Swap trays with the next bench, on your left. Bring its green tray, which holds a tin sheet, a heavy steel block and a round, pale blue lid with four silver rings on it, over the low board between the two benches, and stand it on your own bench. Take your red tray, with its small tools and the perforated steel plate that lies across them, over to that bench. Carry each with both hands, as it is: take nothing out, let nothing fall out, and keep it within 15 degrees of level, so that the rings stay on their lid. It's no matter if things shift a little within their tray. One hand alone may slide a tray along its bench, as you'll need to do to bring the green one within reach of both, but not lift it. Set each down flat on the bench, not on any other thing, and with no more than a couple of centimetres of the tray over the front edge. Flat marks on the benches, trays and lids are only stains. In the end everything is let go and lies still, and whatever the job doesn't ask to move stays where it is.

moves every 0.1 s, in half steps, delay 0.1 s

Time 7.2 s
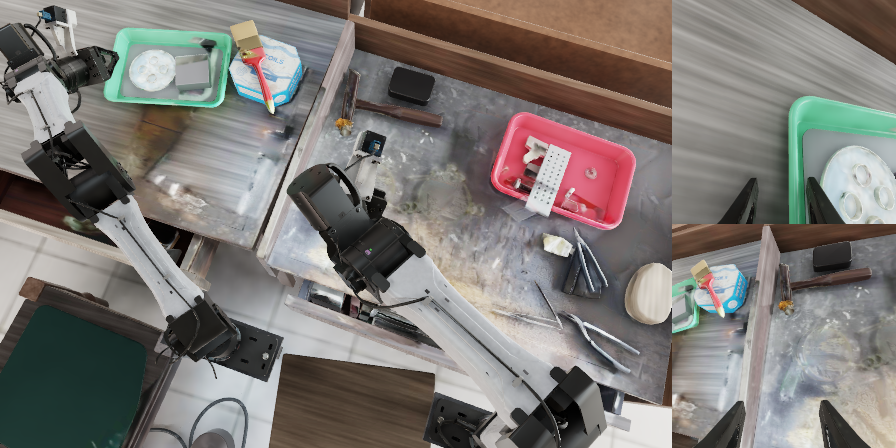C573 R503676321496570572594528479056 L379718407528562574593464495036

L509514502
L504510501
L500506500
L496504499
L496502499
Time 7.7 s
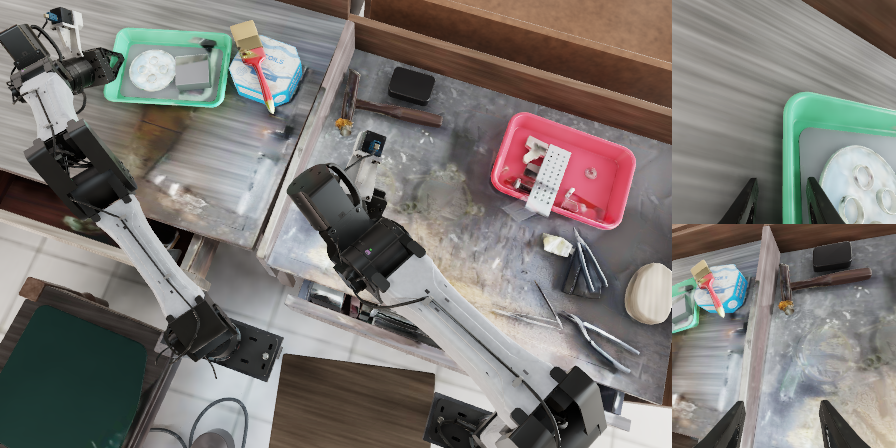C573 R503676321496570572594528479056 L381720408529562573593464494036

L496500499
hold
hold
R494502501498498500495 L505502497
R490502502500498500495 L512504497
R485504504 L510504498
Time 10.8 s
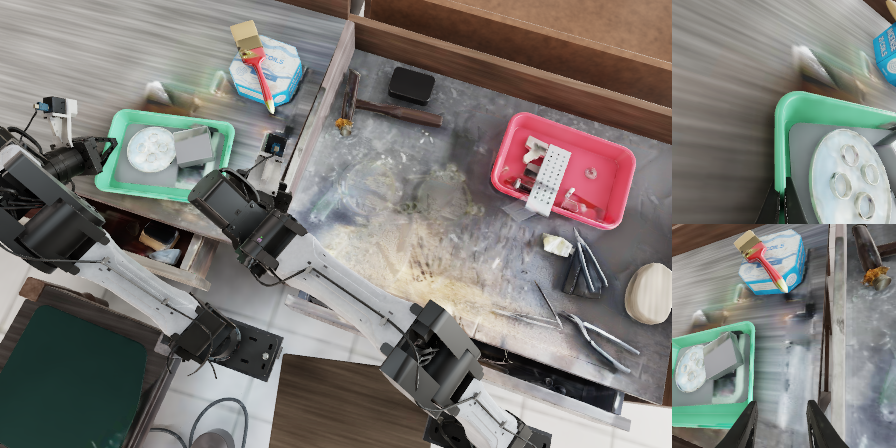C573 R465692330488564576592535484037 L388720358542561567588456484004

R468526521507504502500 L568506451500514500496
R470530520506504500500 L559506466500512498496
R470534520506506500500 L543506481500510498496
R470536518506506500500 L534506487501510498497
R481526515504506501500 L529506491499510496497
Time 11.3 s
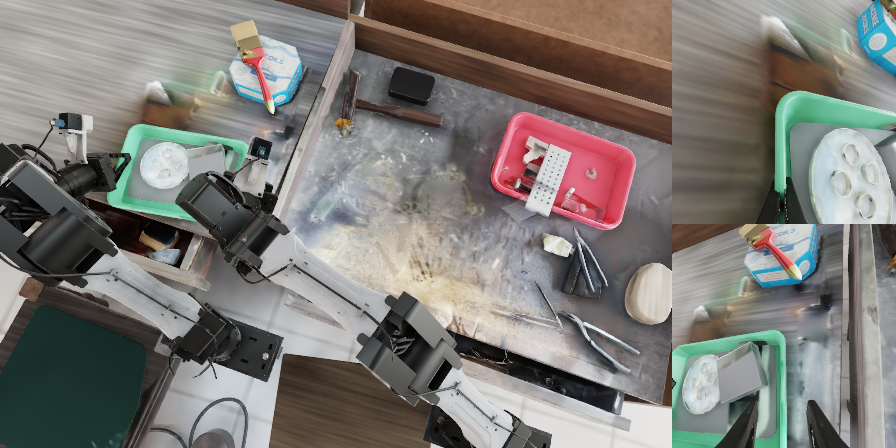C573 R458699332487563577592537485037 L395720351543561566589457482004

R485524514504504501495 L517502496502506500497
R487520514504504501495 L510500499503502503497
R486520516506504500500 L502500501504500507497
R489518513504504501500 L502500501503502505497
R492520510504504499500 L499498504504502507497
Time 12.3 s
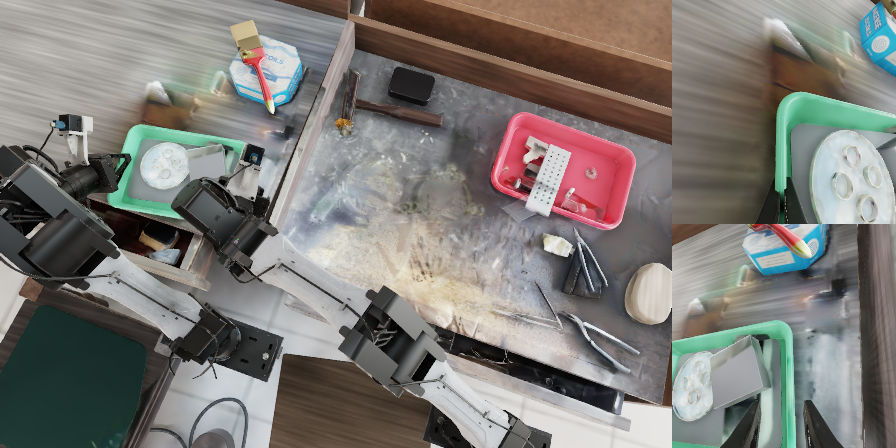C573 R454706334487563577592537485033 L395720351540561568589458484004

R496512509504504499500 L482492511507498513497
R496506509504504499500 L482492511505498513497
R498504509504504499500 L482492511505500511497
R498504509504504499500 L482492511505500511497
R500506508504504499500 L482492511505500511497
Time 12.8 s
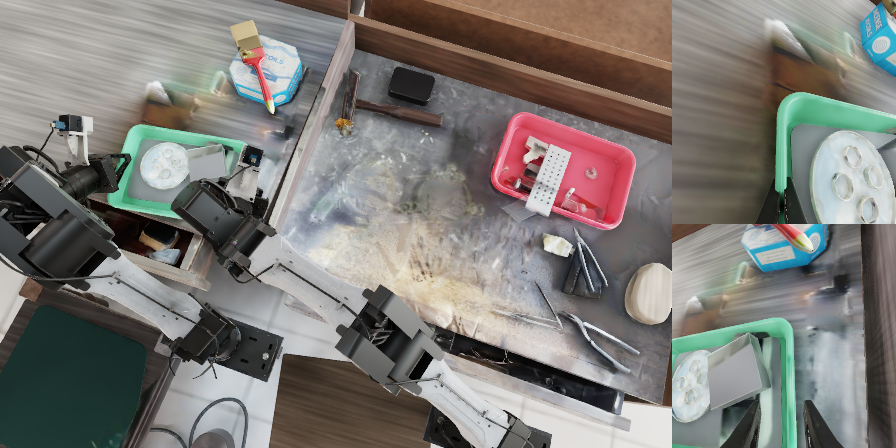C573 R454707334487562577591538485033 L395720351540561568590458485004

R500506506 L482492511505500511497
R501504504 L482492511505500511497
L484492510505500511497
L484492510505500511497
R499496502 L484492510505500511497
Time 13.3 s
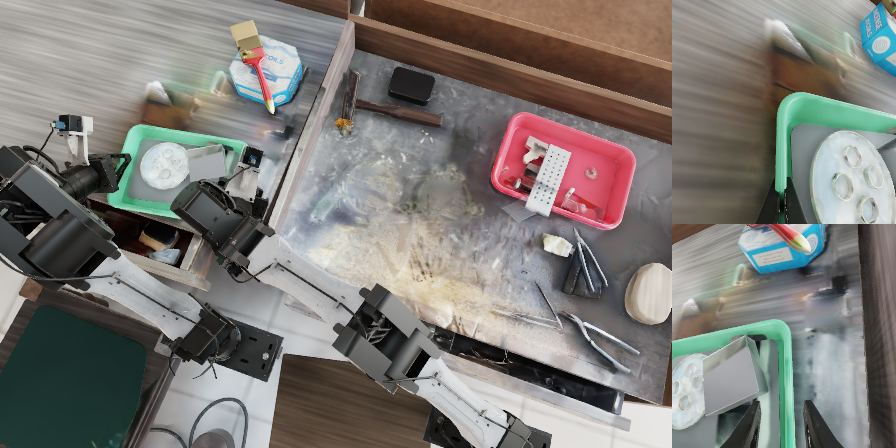C573 R454708335489561578591537484033 L395720351540561568590458485004

L484492510505500511497
L484492510505500511497
L484492510505500511497
L484492510504500509497
R502504500 L486492508504500509497
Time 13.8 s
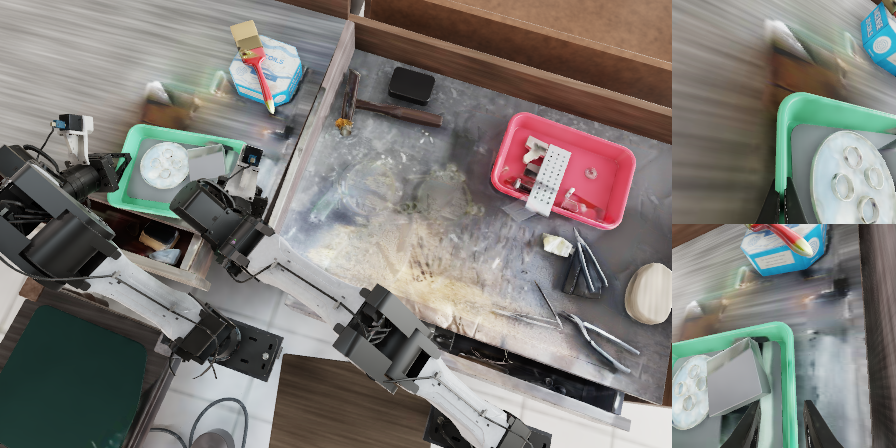C573 R453708335488561578591538484033 L395720351540561568590459485004

R502504500 L485492506504500509497
L485492506504500507497
L487492507506500507497
L491494506506500507497
R502504500 L491494504505500505497
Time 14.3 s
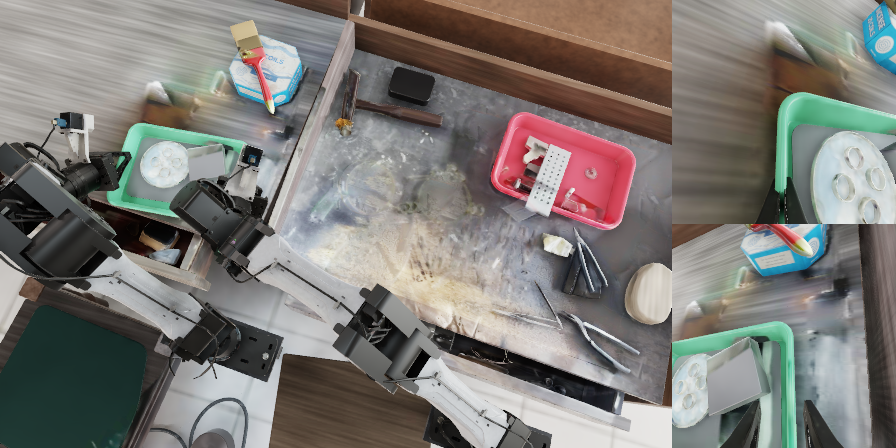C573 R453708335488561578591538484033 L395720352539562568590460485004

L491494504505500505497
R501504498 L493494504505500505497
R501504498 L493494504505500505497
R502504500 L493494504505500505497
R502504500 L493494504505502505497
R502504500 L496496501
R501504498
hold
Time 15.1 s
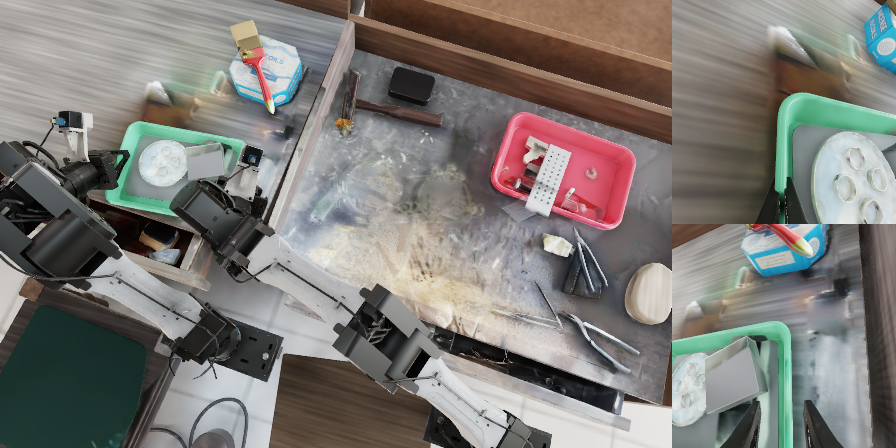C573 R453708335488561578591538484033 L394720353538562569591462484004

hold
hold
hold
R504510522504502499500
R506520540508504498500 L500500500
R507524550510506498500
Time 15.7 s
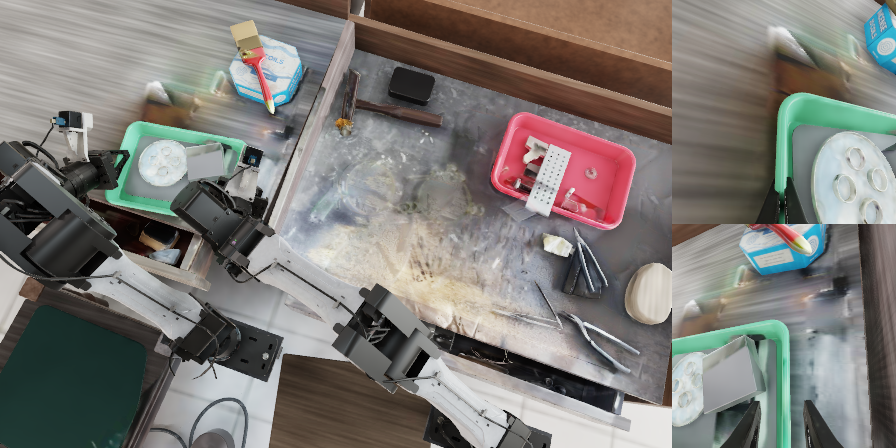C573 R453710335488561578591538484033 L394719353538562569591462484004

R504524548509504496500
R503510545510504498500
R497498538510504499500
R493492531509502502500
R494492526507502502500
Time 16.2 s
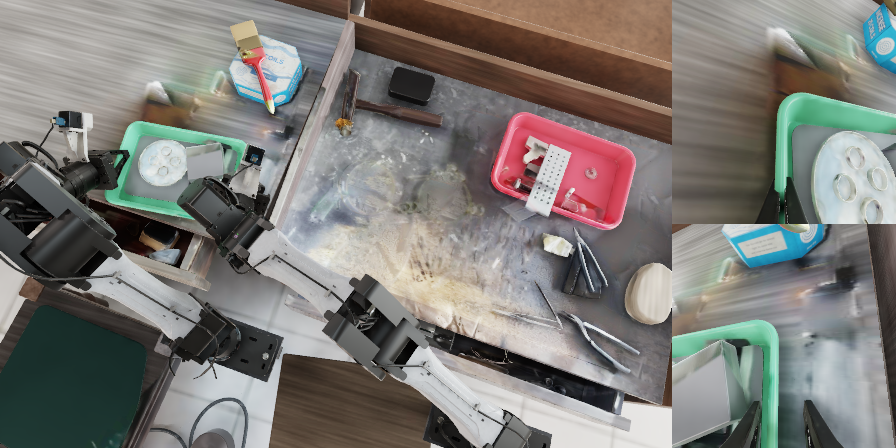C573 R453717340491560579592536484033 L394719353538561569591463483005

R499492521506502500500
R500494523506502500500
R500494523
R500498525
R502500522
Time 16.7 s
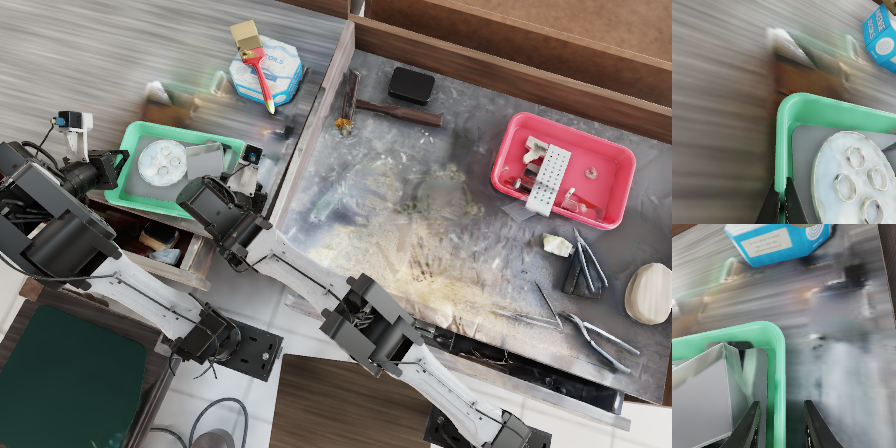C573 R451719342490559580591537484033 L394719353538561570591463483005

R505500519
R506500517
R508500514
R507500513
R507500513
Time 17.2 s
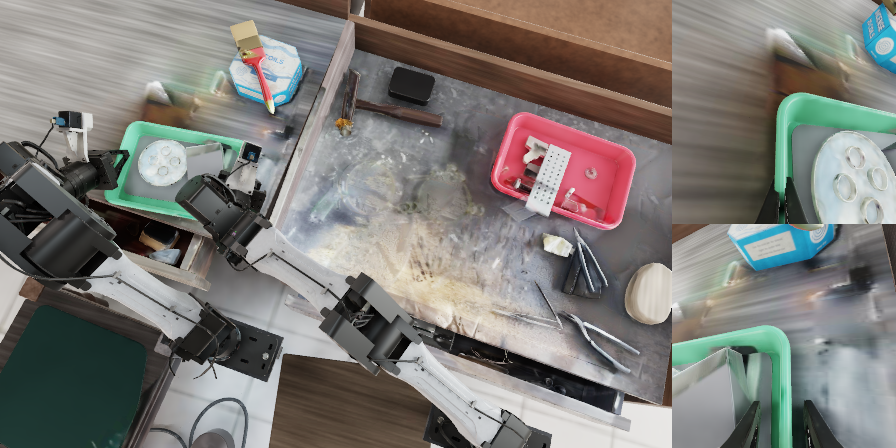C573 R451719343490558581591538484033 L394719353538561570591463483005

R507502513
R507500511
R506502507
R504500501
hold
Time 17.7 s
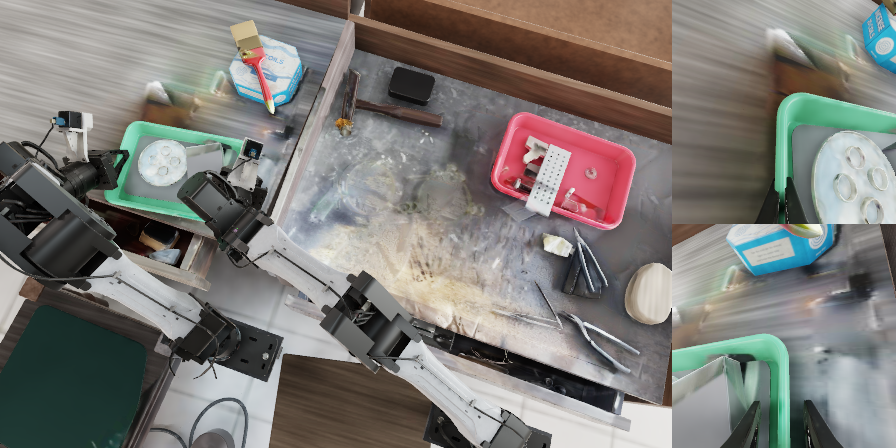C573 R452719345490557581591538484033 L394719353538561570591463483005

hold
hold
R503500497500502498468
R503502497500504498468
R502498500500504500488
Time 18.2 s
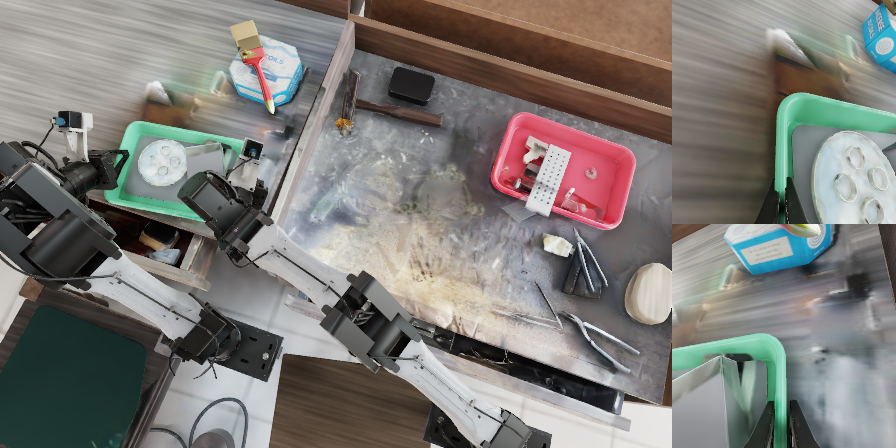C573 R452719345490558581591538484009 L394719353537561570592464483005

R510500498500502494500 L503502497
R510480498500502492500 L503482497
R510462498500502492500 L505462497
R510460499500502494497 L505462497
R510460499502502493497 L504462499
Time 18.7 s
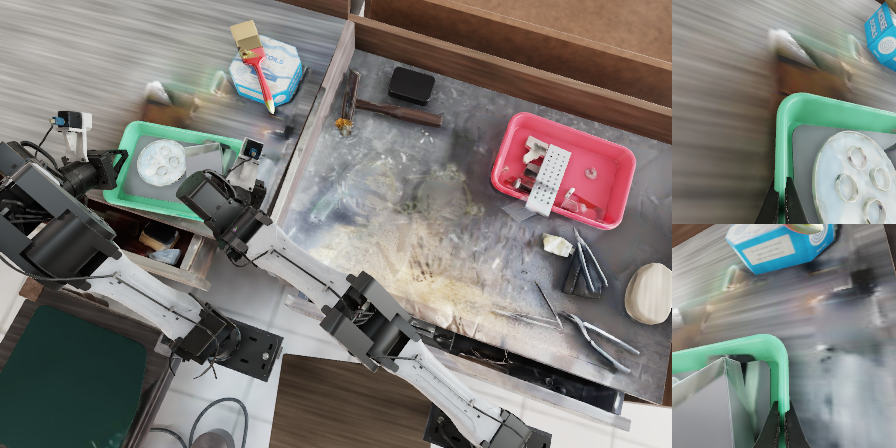C573 R451719345490558581590540483005 L394719353537561570592464483005

R509462502503502495497 L504462501
R509462502503502495497 L504462501
R509462502505502495497 L504462501
R507462502505502495497 L502462501
R507462504505500495497 L503464503
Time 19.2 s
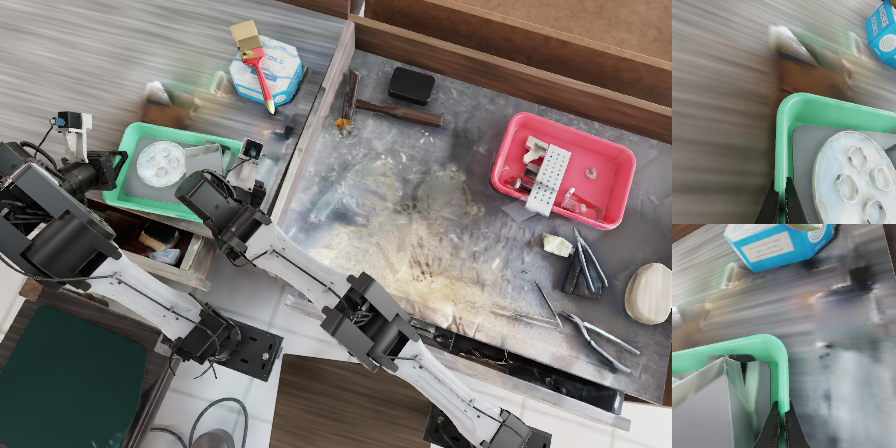C573 R451718344490559580590540482005 L393719352537563569592465483005

R510464506506500492497 L505468503
R512468507506500492497 L507474504502500493496
R514472507506500490497 L509482502502500491496
R516476504506500490497 L509488502500500492496
R516478504505500488497 L511490501500500492496
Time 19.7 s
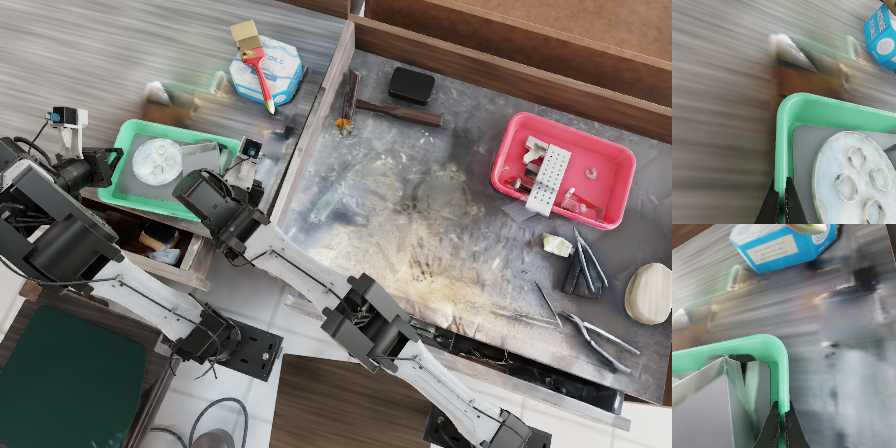C573 R450717344489559580589541482005 L393716352536564568593466483005

R514480505506500490497 L509492502502500491496
R512486505504502493497 L507496502502500493496
R510494506502502493497 L504500501
R507500504 L502502501
R507502502 L502504500
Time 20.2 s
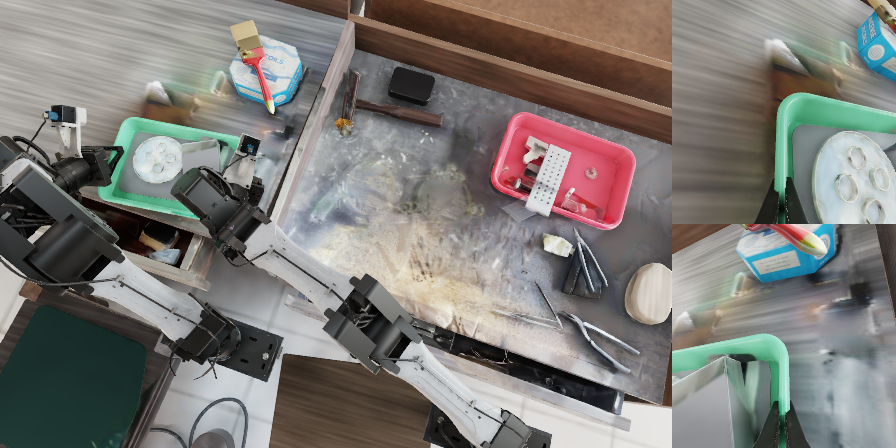C573 R451714344490558581591539483005 L393715352537562569592464483005

R507502502 L502504500
R507504502 L502504500
R507504502 L502504500
R505504503 L502504500
R505504503 L502504500
R505506503 L500504500
R502508501 L500506500
R502510501 L500506500
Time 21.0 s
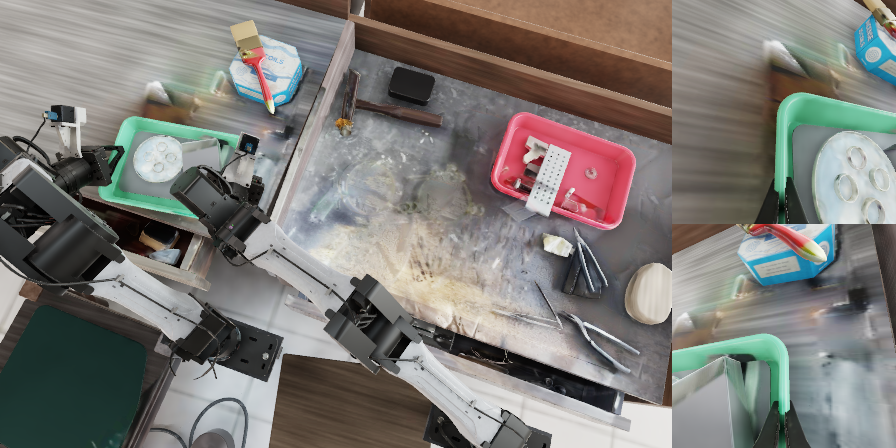C573 R451713344491558581591537483005 L394714352538561569591463483005

R502510501 L498506500
R506492500 L502488500
R510476499 L506472499
R529452493 L527448491
R550430485 L548426486
R573426479 L571424480
R585436476500502502496 L581438477
R585456476 L582460475
R556480484 L553484480498498499496
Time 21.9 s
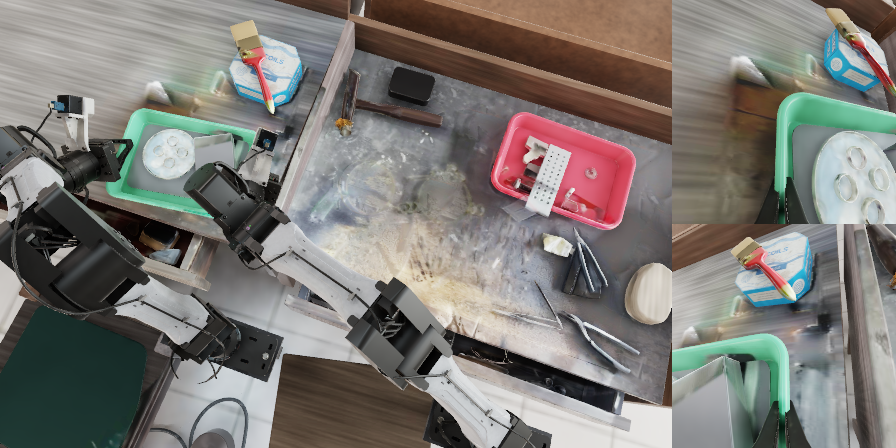C573 R464700340493557582591537482005 L407701349539561569591463481005

R554490486 L549492481
R560496485499500504496 L557496481496498501496
R580494475 L576498474
R564492484 L559496481
R562492486 L557498479496496501496
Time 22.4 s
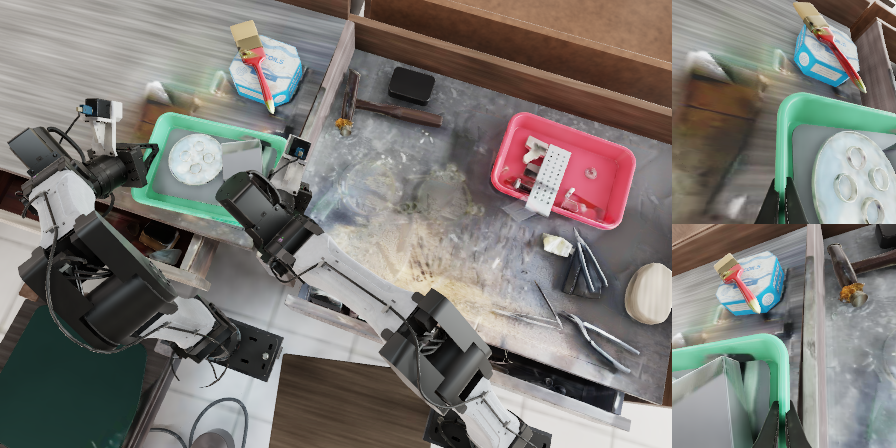C573 R476697335495557582591536480006 L419698346540561568591463479005

R564500485500498506496 L559504479
R579508478498498507496 L573512471494496501496
R562506484497498505496 L557512479494496501496
R561504486500498506496 L555510480
R565506487500498506496 L559514481497496503496
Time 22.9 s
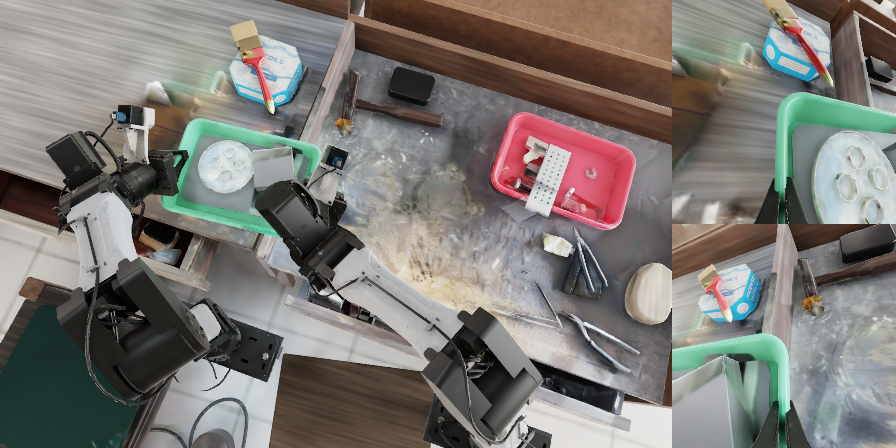C573 R491695331496557582591535480006 L434695342541560568590463478005

R579510480498498507496 L574518473495496503496
R562508484498498507496 L553518480494496501496
R559504487500498508496 L551514483497496503496
R562508486500498508495 L556518484497496503496
R577512480500498508495 L569522478495496505496
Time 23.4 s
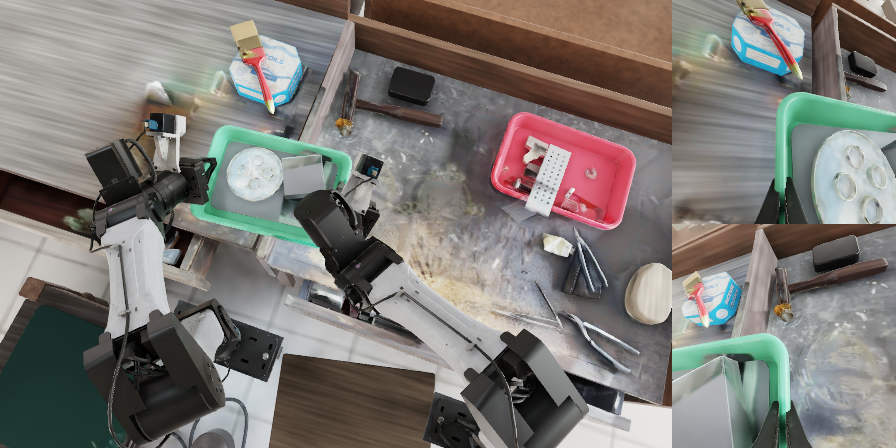C573 R505695326497558582591535479006 L448695337542560568590463477005

R561508486500500508495 L549520483495494503496
R559506489502500508495 L546518486495492505496
R561510488502498508495 L552520485498494507496
R577514480500500508495 L565526479496492507496
R560510485502498508495 L545526484495492505496
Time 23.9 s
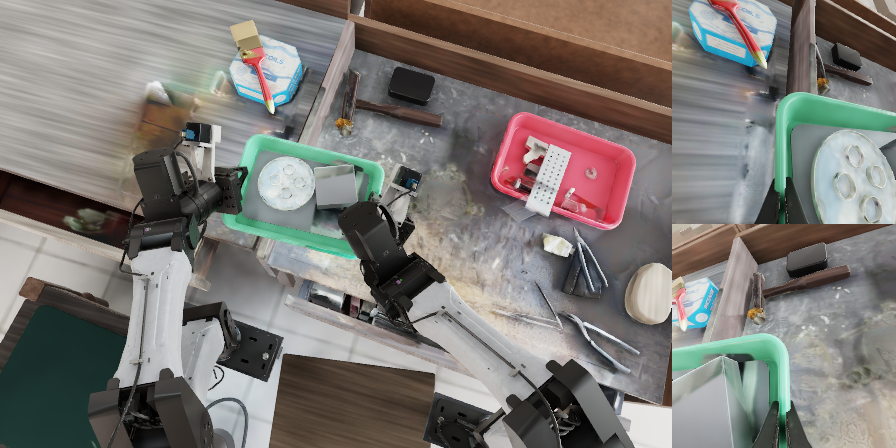C573 R520695321498559581591535477006 L463695332544561566589462476005

R559512489502498508495 L544526487498492507496
R561514488502498508495 L550528487498494507496
R574518483502498508495 L561532482498492509496
R557512487504500507495 L543528489498492509496
R555514490504498507495 L539530490501490510496
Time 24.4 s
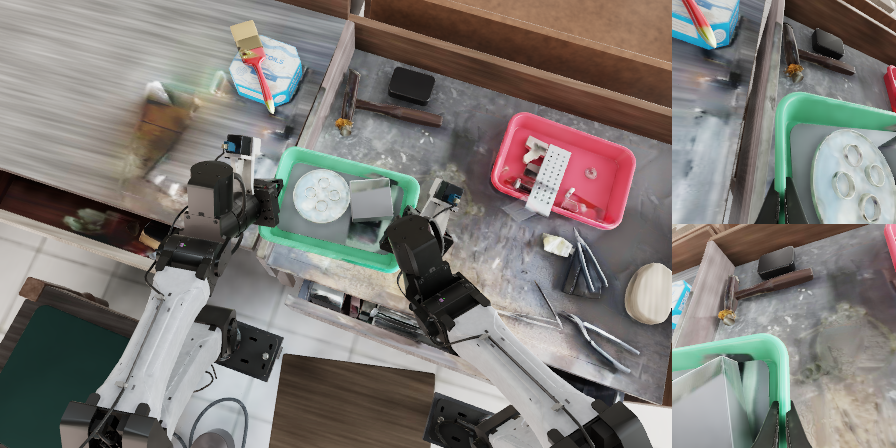C573 R535697315500560580591534475006 L478697328546561564588461474005

R558518491506498507495 L545534489501490510496
R573524485506498509495 L556542486499490511496
R553518490506498507495 L537540492501490512496
R550524493506498507495 L532548496501488512496
R550530495508496506495 L537556491501488512496
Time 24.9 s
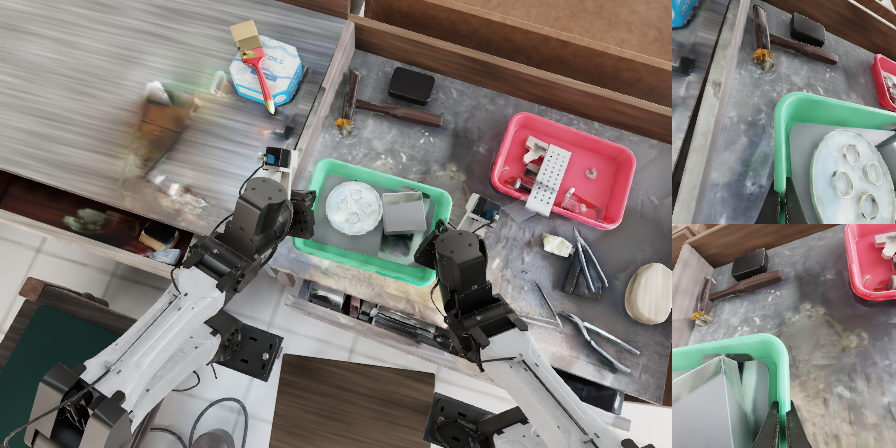C573 R547700312500560580590535474006 L490699324547561563588461472005

R563542490508498506495 L545564490502488514496
R546530494508498506495 L527554493503488512496
R533536502512496505495 L514564498505486511496
R527544508514496505495 L509574502507488513496
R523544509514496507495 L505574505507486513496
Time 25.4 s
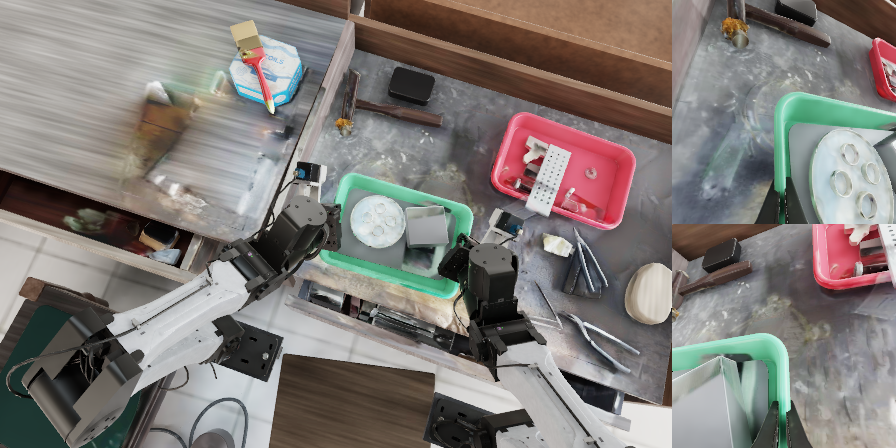C573 R559710307501562578590534471007 L503708321549562561587460472004

R509550510514494507495 L489578505506486515496
R499540519518494506495 L476570510512484513496
R494530524519494503495 L472558513514486513496
R493520522519494503495 L470550512513486511496
R493510520519494503495 L469538514513486511496
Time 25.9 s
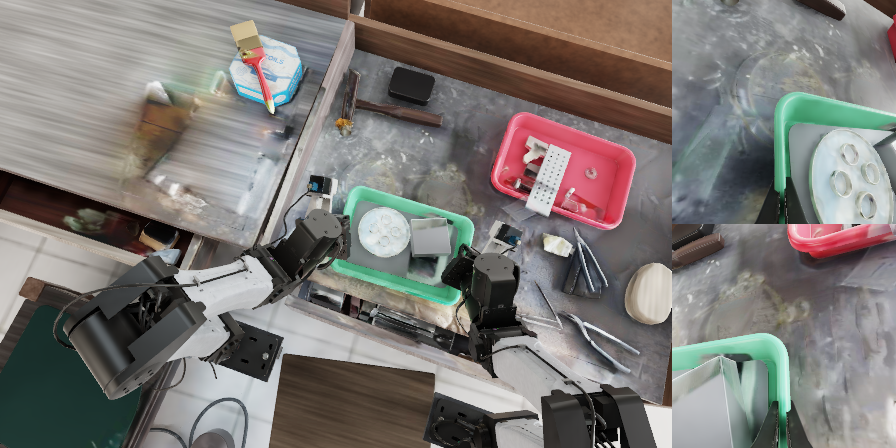C573 R561722306501564577589534471007 L505720320548564560588460473004

R494510516517496504495 L470536512511486512496
R490508511514496507495 L469534506508488514497
R489506505510496508495 L467532500506490515497
R488506501508496508495 L464530497504490515497
R487506499506496509495 L464532495502490516497
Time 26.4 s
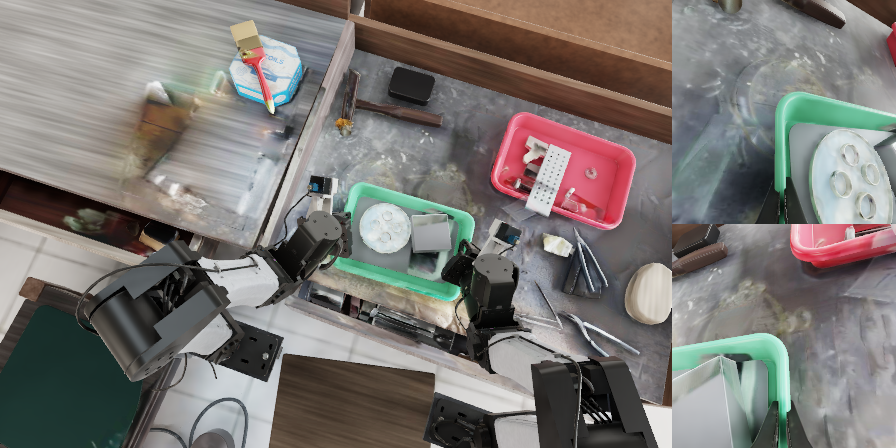C573 R562723309501560580590534473007 L506721322548561563587460472004

R487502499506496509514 L464528495502490516515
R489498499506496509513 L464524495502490516515
R491488498505498511519 L460514496500488515520
R481478499506498523509 L457522486489490515510
R479458499507498529509 L453520479482490519510
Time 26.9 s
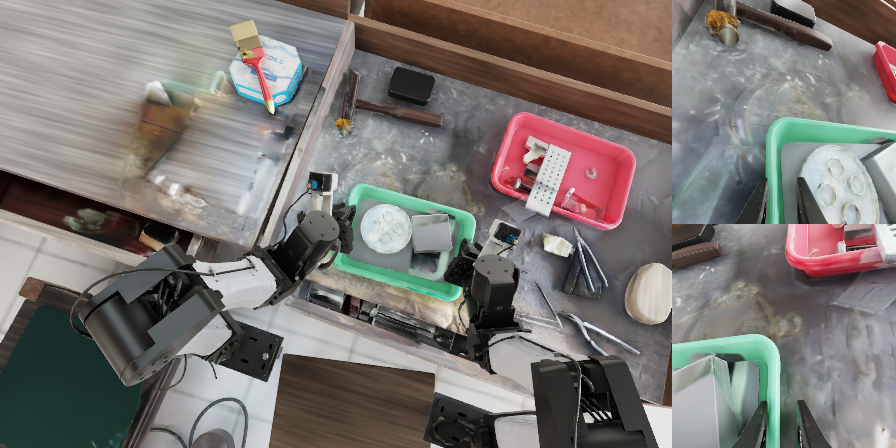C573 R565723308507560580593524473025 L506714324549553569586461468024

R474440503508496533505 L450526474475490525506
R465448507511496536500 L447550472472490528500
R456466513510492539500 L447578470469490531500
R444484514509488541500 L446606466463490534500
R433486521511484543500 L448608466463490532500
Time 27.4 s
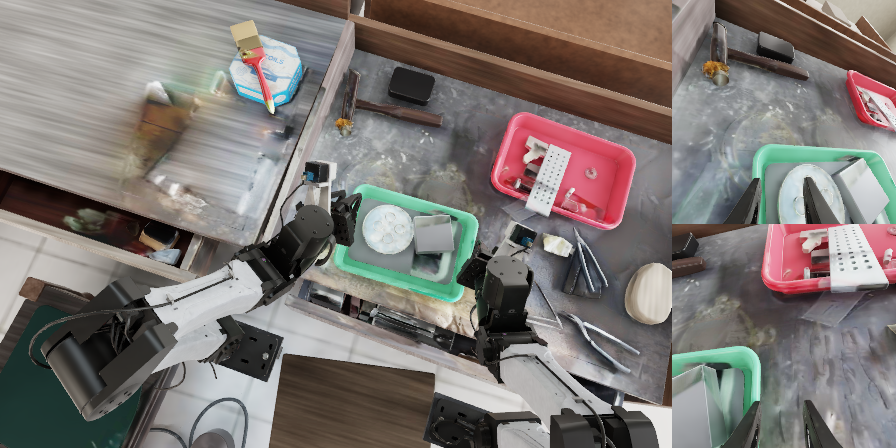C573 R571717305516561577593518467032 L507703325552546572584459465031

R429476529518484545500 L451600469466490529500
R428472533520484546500 L453594471468490527500
R432472532520484546500 L456584472471490524500
R433474530519484543500 L461570475476492521500
R438478524516484539500 L467556477482494517500
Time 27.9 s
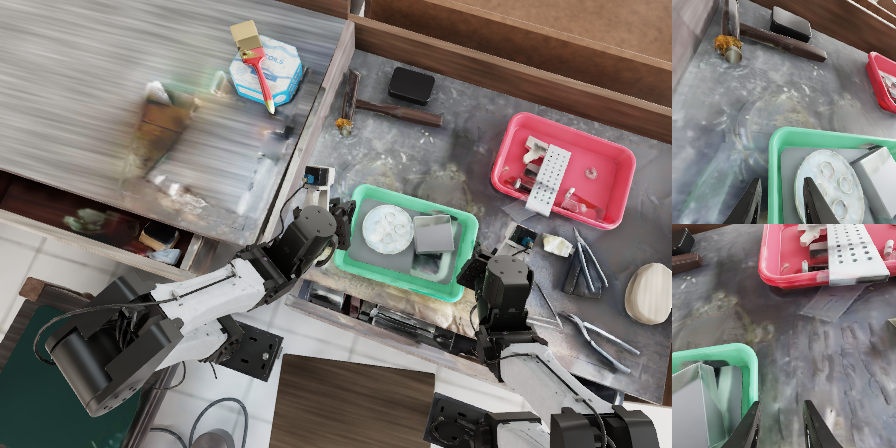C573 R570717306513561578592523467032 L504711323546556569588463471031

R445482518511486534500 L475542482485496514500
R455488511507486527500 L484526488490498511500
R464494505503488520500 L492514492495500505500
R473498501502490514500 L497506497
R481502497500492508500
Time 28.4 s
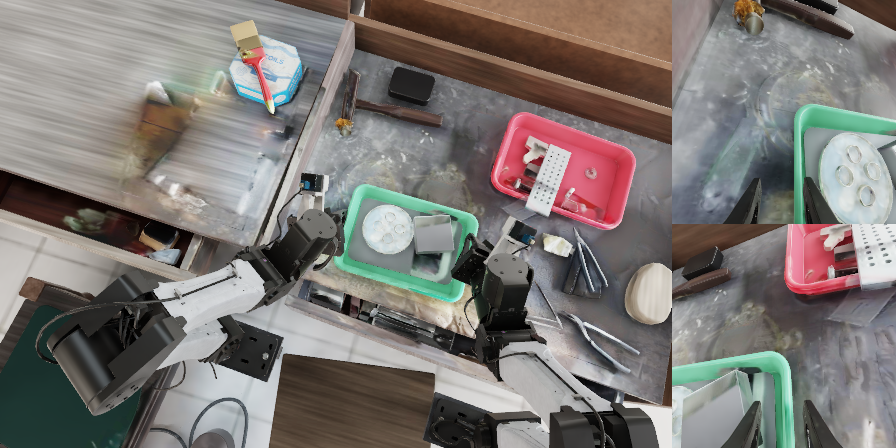C573 R565715308503557582589535472032 L500716321541563566591466475031

R487502497499494504500
R493504496
R499504496
R503504495
R503504495
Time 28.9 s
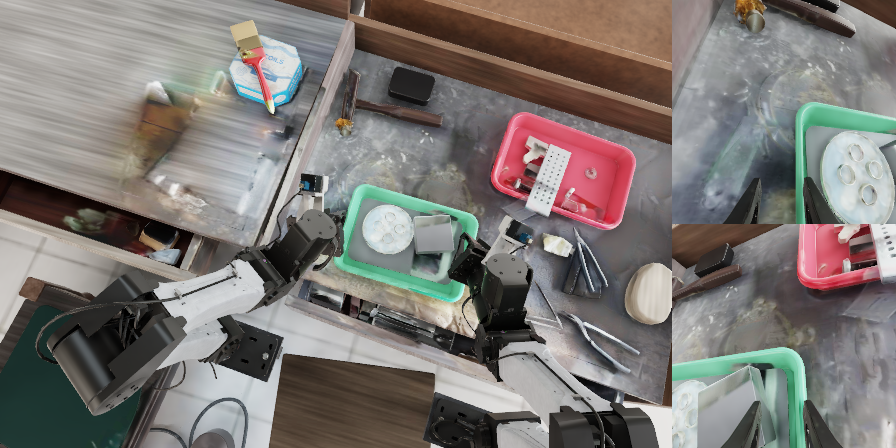C573 R563714308499557582589538475032 L500716321541563566591467475031

R503504497
R503504497
R503504495
R503504495
R503504495 L502498501
R501504496
R501504498
R501502498
hold
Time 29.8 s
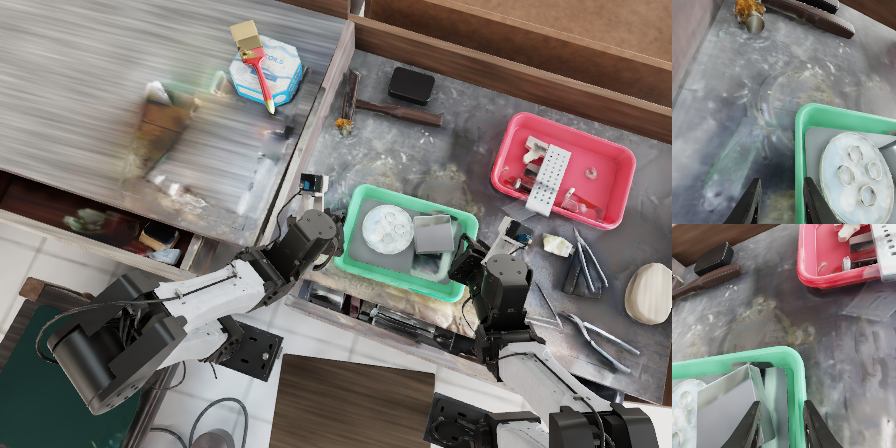C573 R563715308499557582589538475032 L500716321541563566591466475031

R515476502 L514474505
R528450505 L527448510499502502500
R550440516 L553440520497504503500
R565444527500500502500 L572440529
R571466525 L577466526493504504500
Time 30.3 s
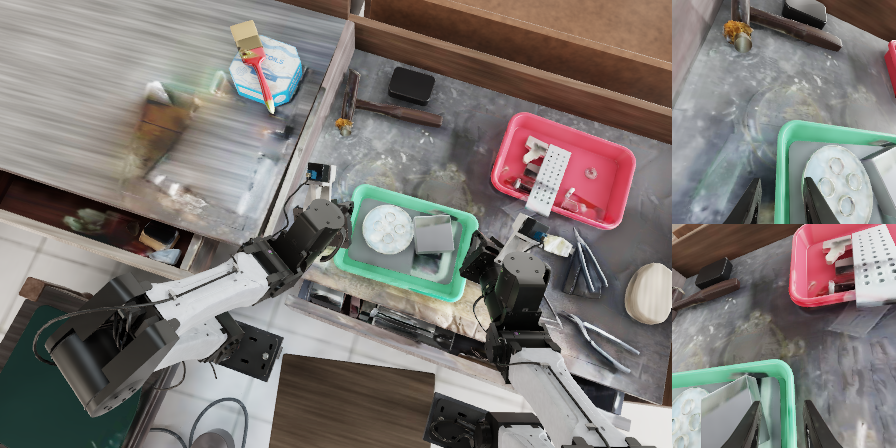C573 R571707310503556583589537472032 L507707326543561566590465473031

R543488516492494502500 L549492512491502506500
R542494518494492501500 L549496514491500506500
R549498522496492501500 L561494519493502504500
R569494528499496502500 L581492527493502504500
R554488525 L563490521
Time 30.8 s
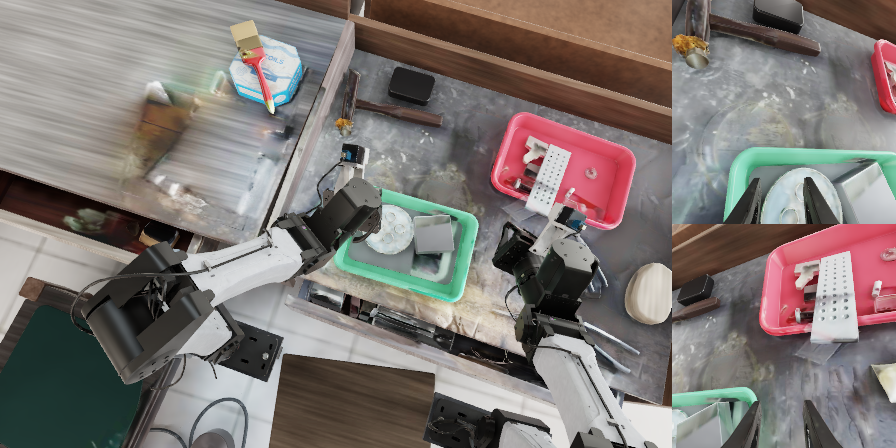C573 R585706312504560580588536469032 L520707331543566562590467472031

R549488529502494501500 L563492519496502501500
R555492529502492501500 L565496520494502501500
R571494535500494502500 L581500527494502501500
R559494528 L564498517494502501500
R553492528502494501500 L566498514494504501500
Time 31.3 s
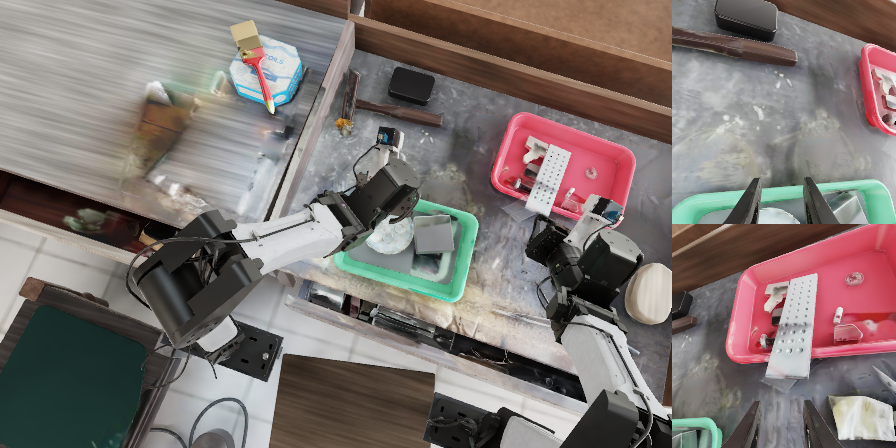C573 R599706316506560580587536467032 L533707337544567560590467470031

R556496527502494501500 L569500517492504502500
R572498531 L587502523492504502500
R560498526 L567504512492504502500
R556496527500496502500 L564506508491504504500
R558498526501496504500 L567506510491504504500
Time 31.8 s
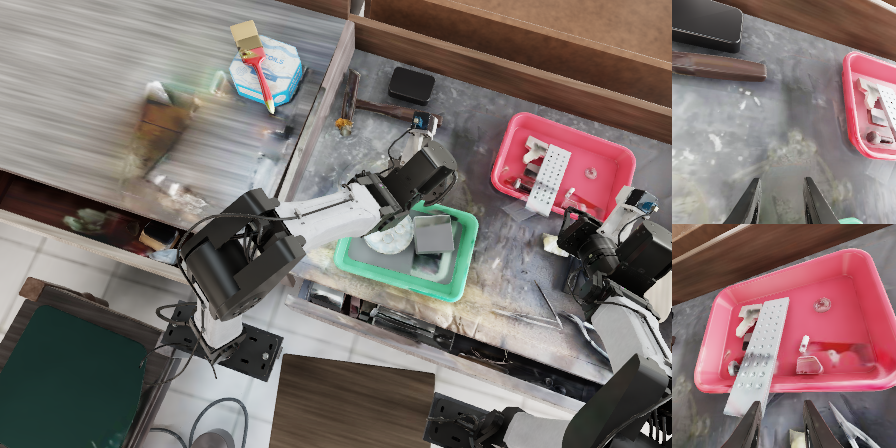C573 R611706319506560580587535466032 L546707342545568558589468469031

R574500531 L584506520491506504500
R561502521 L564508508491504504500
R557504520 L562510507491504504500
R560504524501496504500 L566512508489504507500
R570504530 L578512515491506504500
